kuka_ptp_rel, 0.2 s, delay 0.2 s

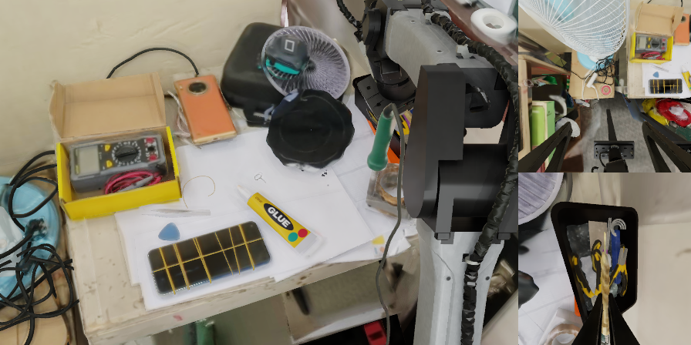R joints -17 126 105 -49 20 -24, 466 -405 79, 21 -43 -88, 0 -90 44, 9. L joints 14 78 97 -83 6 11, 278 250 289, 44 0 -90, 2 -100 1, 93. Camera -40 1 688, 58 -19 -79, -30 -95 1

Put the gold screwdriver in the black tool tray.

R: PTP_REL {A1 0.03, A2 -0.03, A3 0.07, A4 0.02, A5 0.02, A6 0.04}
R: GRIP(0.0)
